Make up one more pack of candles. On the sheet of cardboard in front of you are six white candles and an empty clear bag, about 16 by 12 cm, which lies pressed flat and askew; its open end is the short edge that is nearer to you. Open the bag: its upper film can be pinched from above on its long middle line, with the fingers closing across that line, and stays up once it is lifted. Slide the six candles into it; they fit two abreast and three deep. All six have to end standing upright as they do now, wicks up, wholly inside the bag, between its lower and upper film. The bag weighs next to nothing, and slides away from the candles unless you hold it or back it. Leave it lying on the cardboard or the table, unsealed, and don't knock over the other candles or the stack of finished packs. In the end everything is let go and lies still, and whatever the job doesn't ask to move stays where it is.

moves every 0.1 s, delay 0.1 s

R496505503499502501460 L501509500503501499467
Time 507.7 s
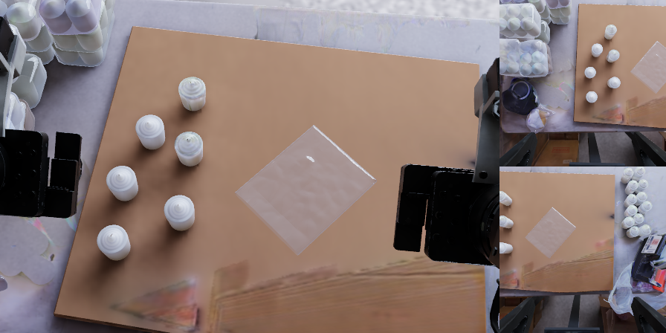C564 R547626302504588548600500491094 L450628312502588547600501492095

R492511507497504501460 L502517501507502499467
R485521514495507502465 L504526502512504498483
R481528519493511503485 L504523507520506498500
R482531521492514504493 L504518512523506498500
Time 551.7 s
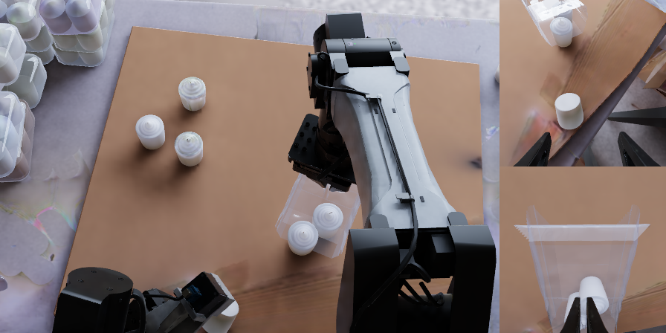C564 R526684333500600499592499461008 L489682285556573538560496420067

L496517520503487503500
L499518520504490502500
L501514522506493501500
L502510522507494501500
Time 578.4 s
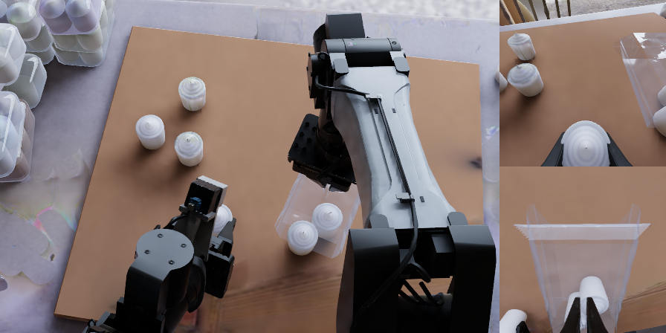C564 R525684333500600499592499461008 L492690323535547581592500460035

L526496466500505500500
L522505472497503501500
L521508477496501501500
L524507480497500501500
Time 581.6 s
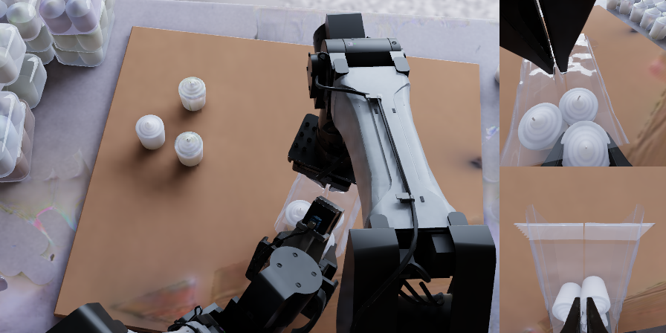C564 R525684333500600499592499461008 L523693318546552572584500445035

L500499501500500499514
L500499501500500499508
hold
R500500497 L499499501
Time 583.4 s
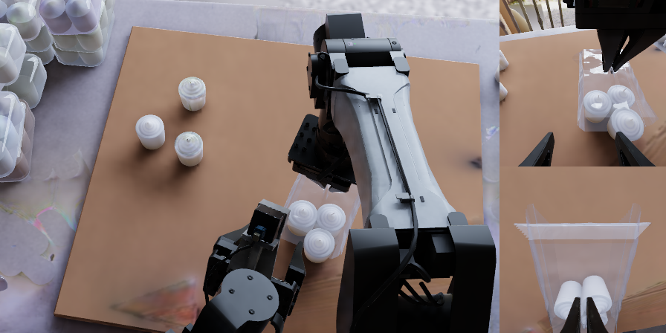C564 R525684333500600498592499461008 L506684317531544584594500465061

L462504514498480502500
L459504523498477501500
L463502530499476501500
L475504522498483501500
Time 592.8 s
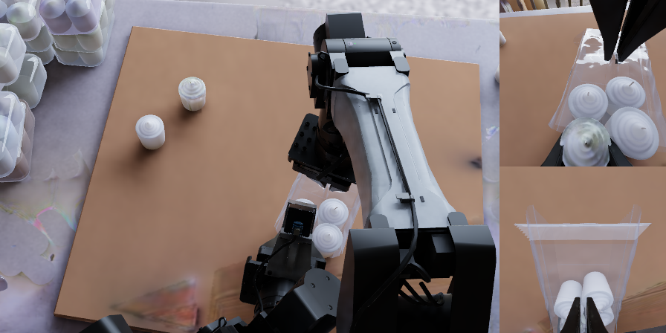C564 R526684333500600499592499461008 L515694318516552584598502479035

L510496505
L509494504500502498500
L509495502500502498500
L508495502500502498500
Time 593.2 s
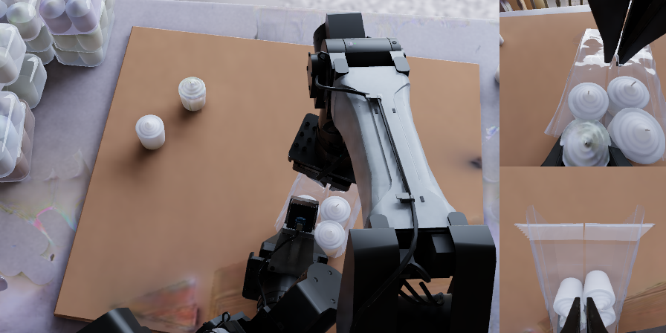C564 R526684333500600499592499461008 L516694320516552584598502480035

L508495502
L508495502
L506496501
L504497500
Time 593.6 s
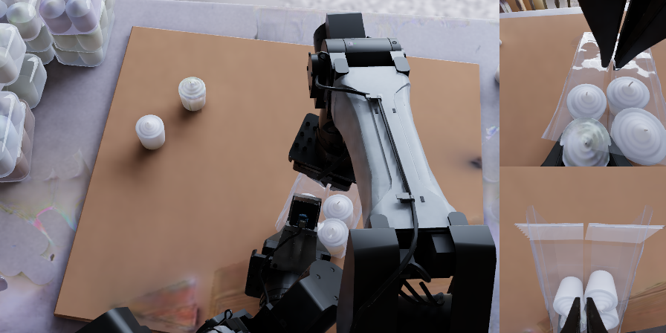C564 R526684333501600499592499461008 L517693320517552584598502479035

L502498500
hold
hold
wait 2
L500499500501500500514
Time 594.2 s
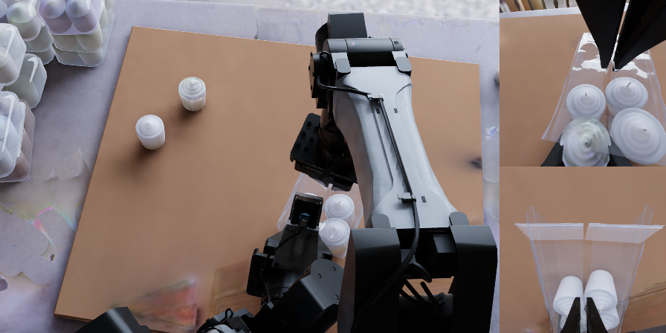C564 R526684333501600499592499460008 L517693320518552583598501479035

L500499500501500500508
hold
R497501496
R498501496
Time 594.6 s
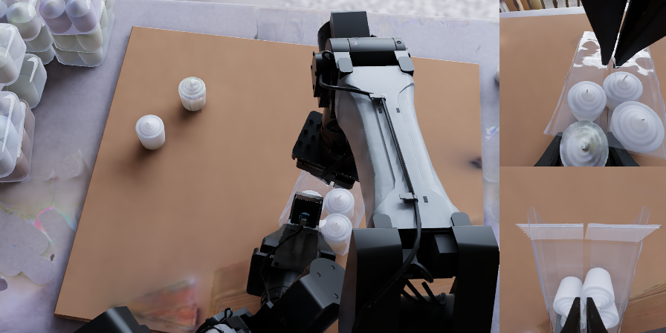C564 R527684334501600500592499460008 L517693320518552583598501478043

R498501496
R498501496
R498501496 L497497490502500500500
R498501497 L495494481503500500500
R498501497 L489490474504500499519
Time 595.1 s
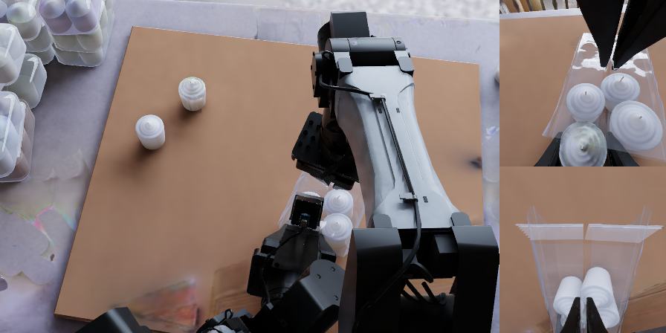C564 R526684333500600499592499460008 L518693318519551584597501477043

L482486473505498499519
R502501500 L467488489504496500510
R503501500 L456491503502496501500
R503501500 L451494512501496502500
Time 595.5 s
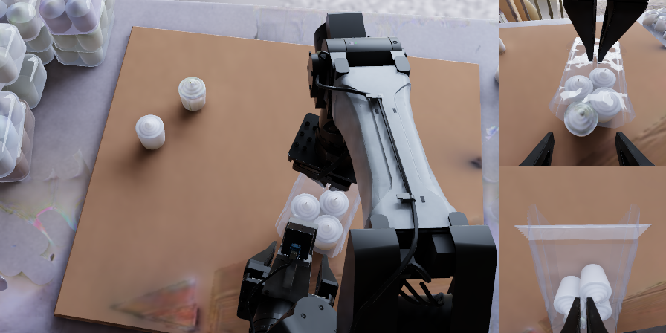C564 R525684333500600499592500461008 L514688312523546586597499475061

R503501500 L453497516
R503501500 L460499516499502502500
R503501500 L462501517498504503500
R503501500 L476503509498505502500
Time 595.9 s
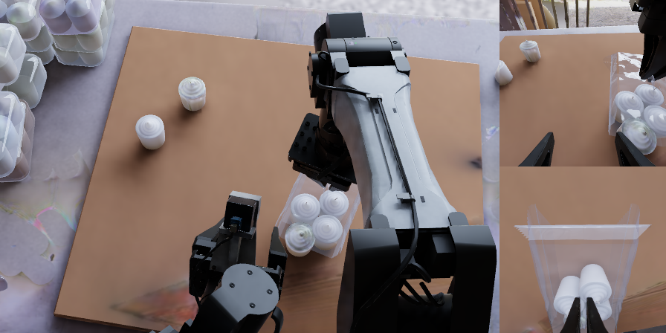C564 R525684333500600499592500461008 L497684321517544588598499481061

R502501500 L481505511498506502500
L479506515498506502500
L471507523498504502500
L480508516497504502500
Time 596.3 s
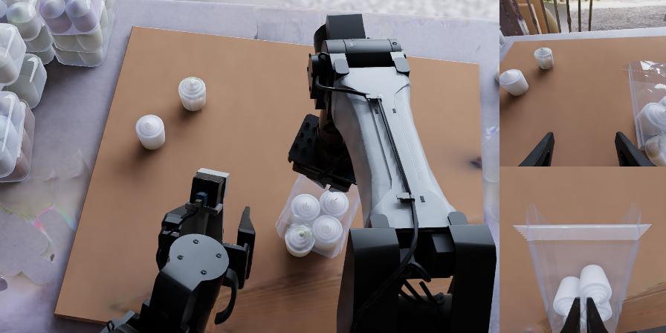C564 R525685333500600499592500461008 L488684327517544588598500481061

L486505518498505501500
L483501523499505500500
L475502529500504500500
L482503521499504500500
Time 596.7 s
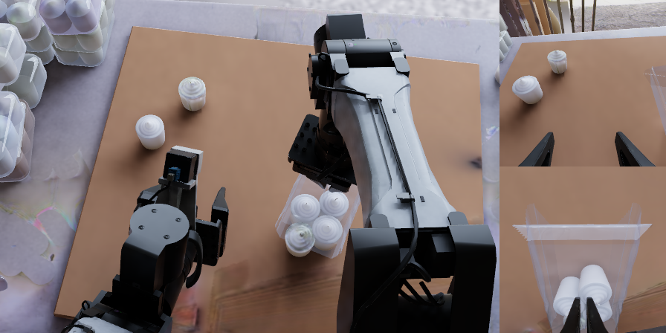C564 R525685333500600499592500461008 L480684335518545587598500480061

L485503519499505500500
L482502522499505500500
L476503527499504500500
L480505520499503500500
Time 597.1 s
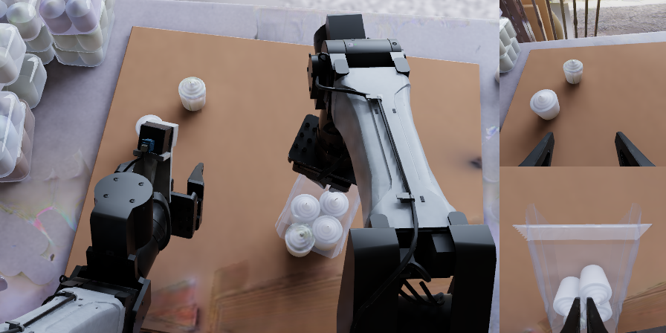C564 R525685333500600499592500461008 L473683344519544588598500478061

L487506515499504499500
L490506512498504499500
L487505514498503499500
L488504512
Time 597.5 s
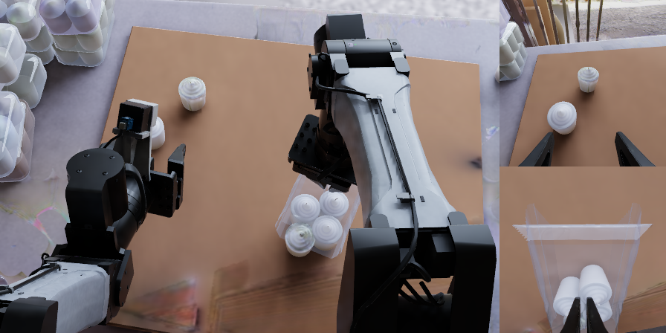C564 R525685333500600499592500461008 L470683348521543588597500477061

L490508508497502500500
L492511505496502500500
L493512504496501500500
L492511504496501499500
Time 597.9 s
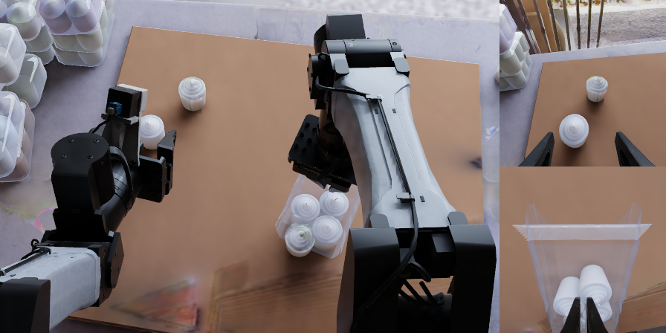C564 R525685333500600499592500461008 L467682353522542588597501475061

L492511504496501499500
L491510504496501499500
L494511502495501499500
L496512499495501499500
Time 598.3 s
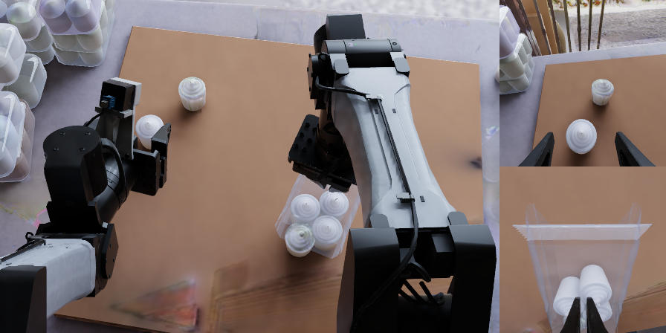C564 R525685333500600499592500461008 L465681355523541588597501475061

L498513497495500499500
L497514496494500499500
L497514496494500499500
L497514496494500499500
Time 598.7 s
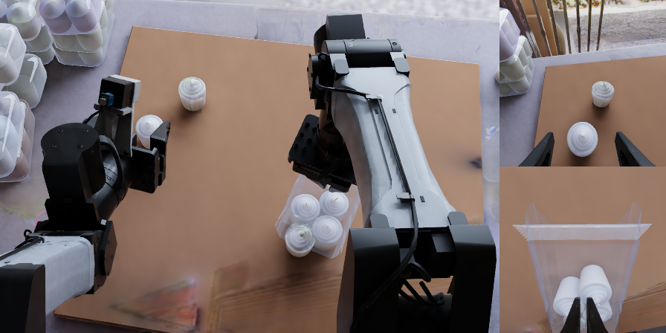C564 R525685333500600499592500461008 L465681355523541588597501474061

L497512497495500499500
L499507498
L500503500
L500500501
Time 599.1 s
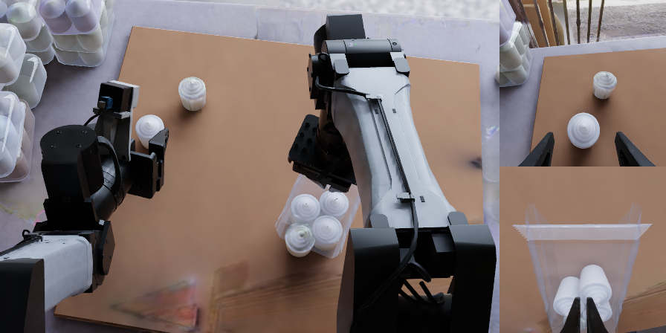C564 R525685333500600499592500461008 L464685354523545586597499474061

hold
hold
hold
L500508504499499501500
L501514507497499501500
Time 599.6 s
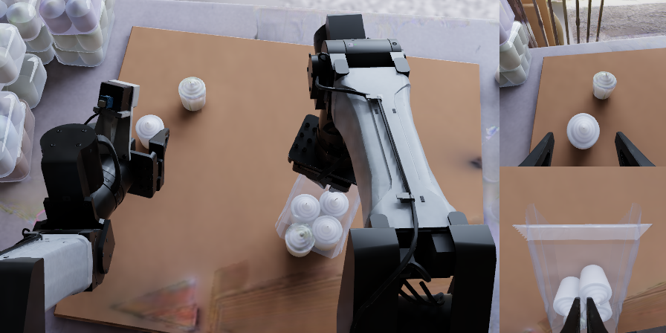C564 R525685333500600499592500461008 L464685354524546586597498474061

L501514507
L500511507498499502492
L500509506499499502492
L500509507
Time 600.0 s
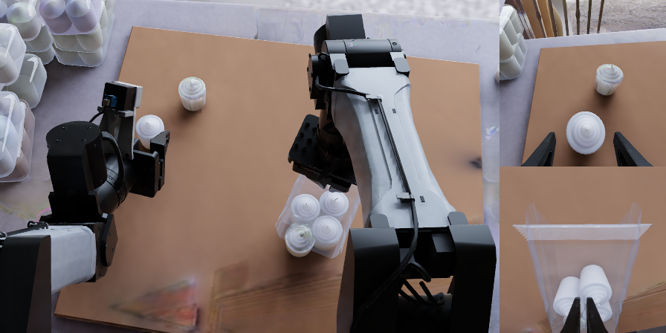C564 R525685333500600499592500461008 L464690356523549584597498474054

L500508505499499502500
L501506505
L501503506500499502500
L502505506
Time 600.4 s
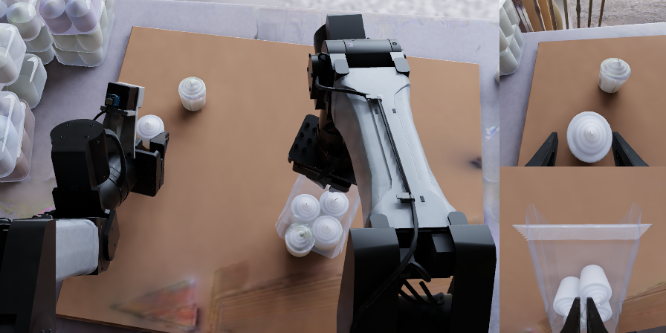C564 R525685333500600499592500461008 L464693357523551583597497475054

L502506505499500502500
L503504503
L502501501
L502501500
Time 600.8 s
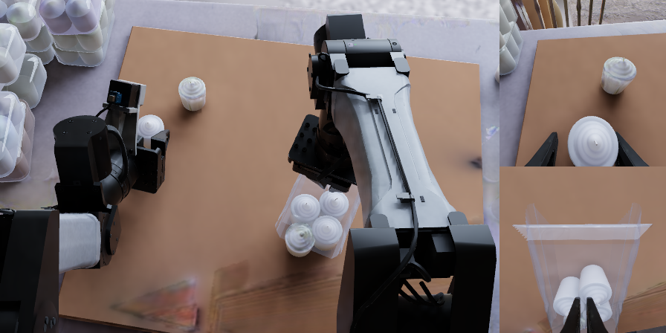C564 R525685333500600499592500461008 L464695359523552583597498475054

L503501499
L503501499
L502501499
hold
hold
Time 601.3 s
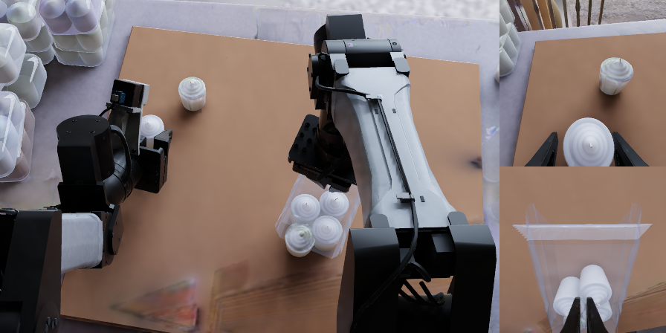C564 R525685333500600499592500461008 L465695359523552582597499474054

hold
hold
hold
hold
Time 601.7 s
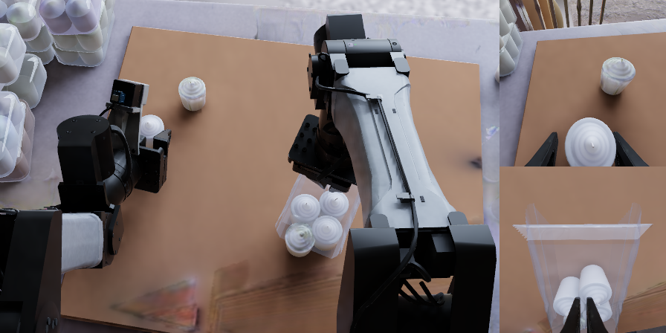C564 R525685333500600499592500461008 L464695359522552583597499475054

L501501500500500500476
L501501500500500500476
L500501500500500500488
L500501500500500500495
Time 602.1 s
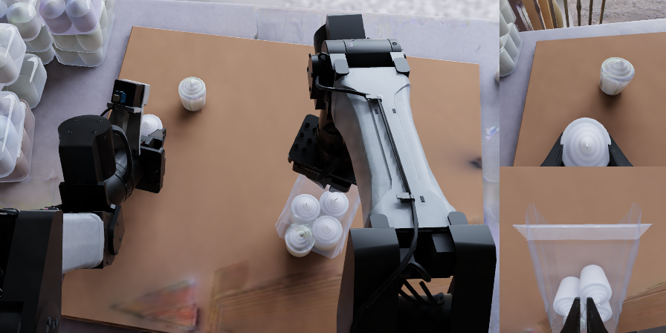C564 R525685333500600499592500461008 L465695359522552583597499475035

L499491500502500499495
L500481499505500499495
L508478487505501498505
L517475476506503498500
L516475481506503498500
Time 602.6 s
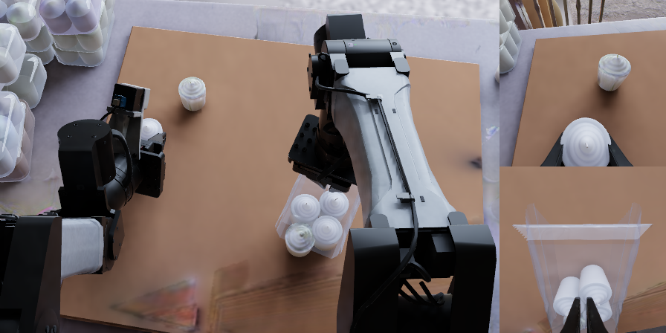C564 R525685333500600499592500461008 L466694354523553582596499473035

L519477482507503498500
L520480480507503498500
L522483474506503498500
L524481473506504498500
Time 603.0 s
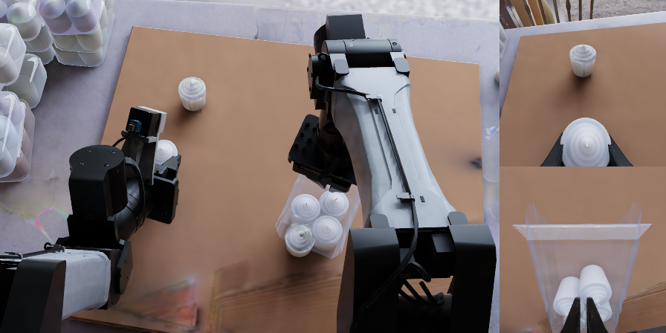C564 R525685333500600499592500461008 L473693344528553580595499468035

L523479474507503498500
L522480475507502498500
L523482474506502497500
L523483474506502497500
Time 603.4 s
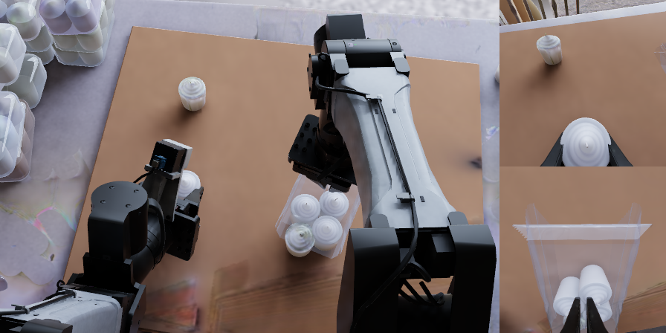C564 R525685333500600499592500461008 L482692333533552579592500461035

L521484475505502497500
L521484474505501497500
L522486473504501497500
L521489473503501497500
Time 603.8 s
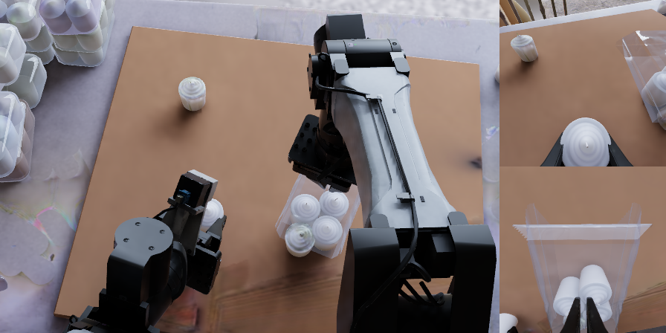C564 R525685333500600499592500461008 L490689322538549578590501455035

L522493474502500497500
L524496476501500498500
L523497479501499498500
L525496484501499498500
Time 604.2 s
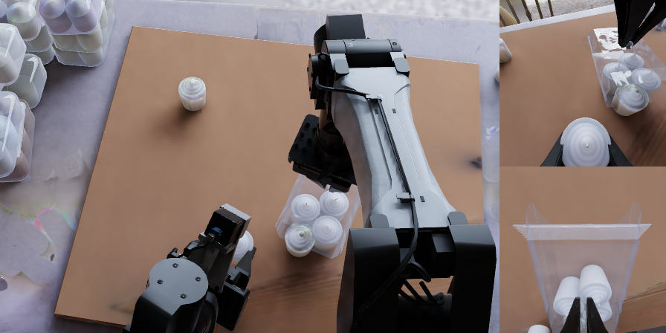C564 R525685333500600499592500461008 L500689312544549575586502449035

L527496486501498497500
L524495490501498497500
L527496492501498497500
L531492495502497496500
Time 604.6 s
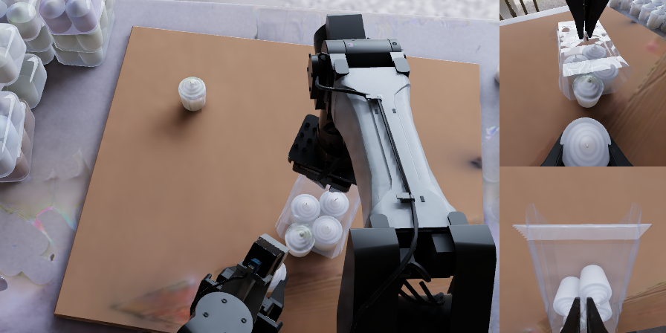C564 R525685333500600499592500461008 L509691305546551573583503445035

L532490502502498496500
L526488510503497495500
L516488519502495495500
L511489523502495495500
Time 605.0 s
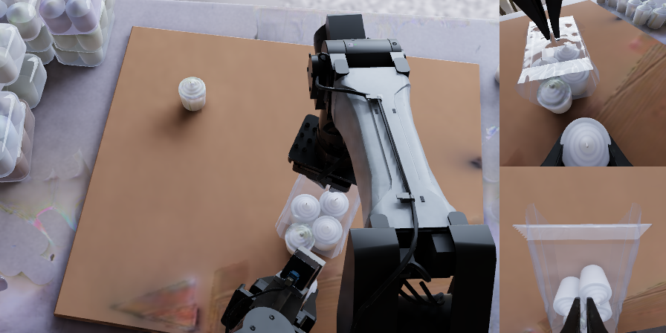C564 R525685333500600499592500461008 L518692304547552571582503443035

L509489526502496495500
L509490527501497495500
L509491525501498495500
L510491522501500495500
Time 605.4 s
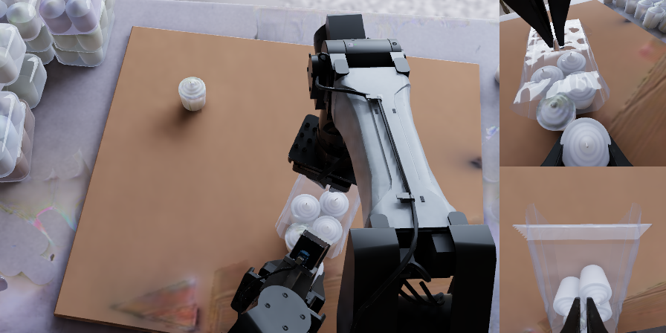C564 R525685333500600499592500461008 L520693310545553572584503446035

L509491515502500496500
L508492514502500496500
L508491514502500496500
L507491516502500496500
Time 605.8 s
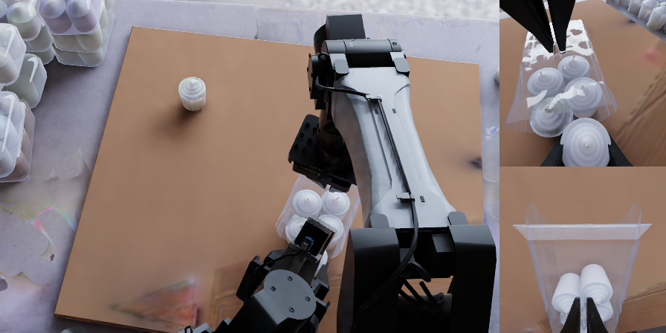C564 R526685333500600499592500461008 L521694312545554571584502446035

L507491517502500497500
L507492516502500497500
L507493515502500497500
L505493512502500497500
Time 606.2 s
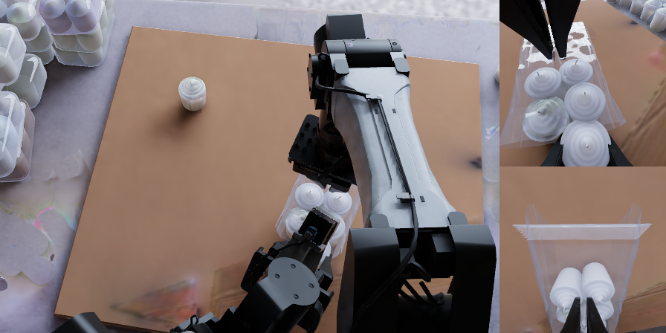C564 R526685333500600499592500461008 L522694315545554571584501446035

L503493510502500498500
L502494508
L502494507
L502494507
